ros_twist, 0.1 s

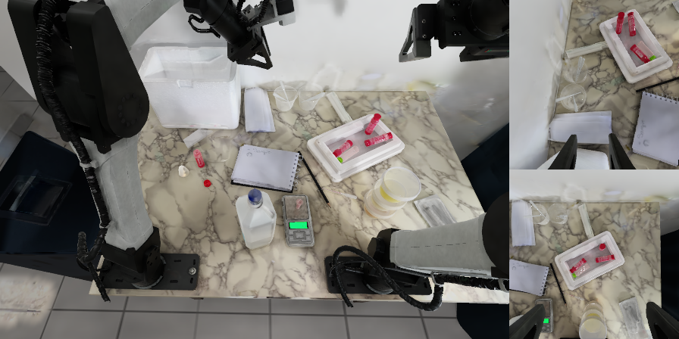R 282 -269 312, 47 1 -88, 2 -100 0, 94. L 408 -6 217, 13 -63 -76, -99 -8 -10, 30. Camera -83 6 560, 52 2 -86, 2 -100 -1

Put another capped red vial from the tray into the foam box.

right_twist: {linear: {x: 0.000, y: 0.000, z: 0.000}, angular: {x: 0.00, y: 0.00, z: 0.00}}
right_gripper: {position: 0.094}
left_twist: {linear: {x: -0.048, y: -0.132, z: -0.040}, angular: {x: -0.13, y: 0.06, z: 0.06}}
left_gripper: {position: 0.031}
